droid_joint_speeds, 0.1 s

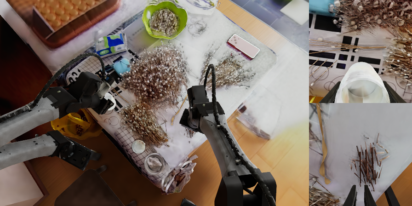R joints 32 110 78 -53 0 30, 316 -115 49, 8 4 -100, 3 -100 -4, 14. L joints -13 65 34 -33 0 0, 252 251 73, 44 -10 -89, -23 -97 0, 62. Camera 95 -54 786, 31 15 -94, 43 -90 0

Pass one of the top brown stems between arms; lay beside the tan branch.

[0.00, -0.01, 0.00, -0.01, 0.00, 0.00, 0.86, -0.01, -0.01, 0.00, -0.01, -0.01, -0.01, 0.41]
